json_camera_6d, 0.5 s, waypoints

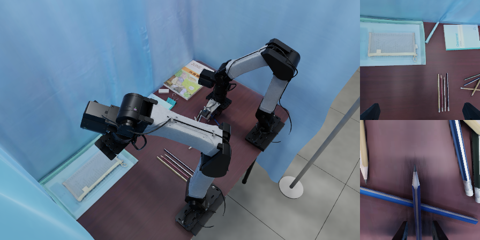R 172 -38 1262, -3 63 78, -74 -53 40, 31. L -181 51 802, -29 18 94, 66 -68 33, 94. Camera 1005, -1 -60 -80
{"right": {"position": [0.172, -0.038, 1.262], "rotation": [-0.667, 0.567, -0.483, -0.744, -0.533, 0.403], "gripper": 0.031}, "left": {"position": [-0.181, 0.051, 0.802], "rotation": [-0.696, -0.714, -0.080, 0.658, -0.678, 0.328], "gripper": 0.094}}

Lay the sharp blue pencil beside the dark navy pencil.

{"right": {"position": [0.169, -0.036, 1.264], "rotation": [-0.646, 0.582, -0.493, -0.763, -0.512, 0.395], "gripper": 0.032}, "left": {"position": [-0.181, 0.051, 0.802], "rotation": [-0.696, -0.714, -0.081, 0.656, -0.677, 0.333], "gripper": 0.095}}
